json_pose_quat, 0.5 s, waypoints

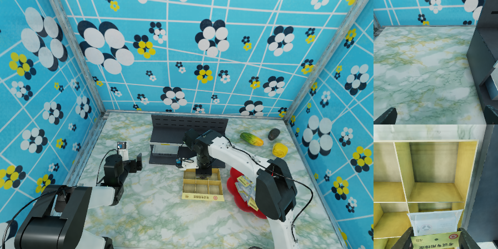R 325 -36 73, 7 -6 -100, 100 -2 7, 46. L 388 304 82, 92 2 -40, 2 -100 1, 93. Camera -51 45 797, 67 0 -74, 3 -100 3
{"right": {"position": [0.325, -0.036, 0.073], "rotation": [0.046, 0.714, 0.699, 0.005], "gripper": 0.046}, "left": {"position": [0.388, 0.304, 0.082], "rotation": [0.002, -0.837, -0.013, -0.547], "gripper": 0.093}}

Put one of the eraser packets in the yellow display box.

{"right": {"position": [0.328, -0.037, 0.067], "rotation": [0.050, 0.715, 0.698, 0.007], "gripper": 0.043}, "left": {"position": [0.389, 0.304, 0.082]}}
